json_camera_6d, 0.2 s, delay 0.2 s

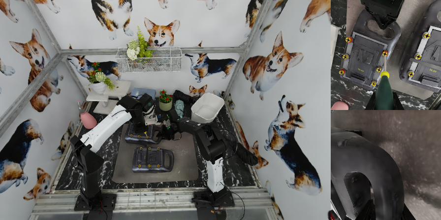R -37 177 952, -66 47 59, 75 48 46, 32. L -123 106 791, 5 51 86, 25 82 -51, 19. Camera 880, -1 -65 -76
{"right": {"position": [-0.037, 0.177, 0.952], "rotation": [0.066, -0.744, 0.665, 0.750, 0.476, 0.459], "gripper": 0.032}, "left": {"position": [-0.123, 0.106, 0.791], "rotation": [0.967, -0.239, 0.087, 0.249, 0.824, -0.509], "gripper": 0.019}}

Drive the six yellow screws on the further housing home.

{"right": {"position": [-0.037, 0.177, 0.952], "rotation": [0.066, -0.744, 0.665, 0.750, 0.476, 0.459], "gripper": 0.000}, "left": {"position": [-0.117, 0.104, 0.788], "rotation": [0.285, -0.825, 0.488, 0.956, 0.206, -0.209], "gripper": 0.000}}
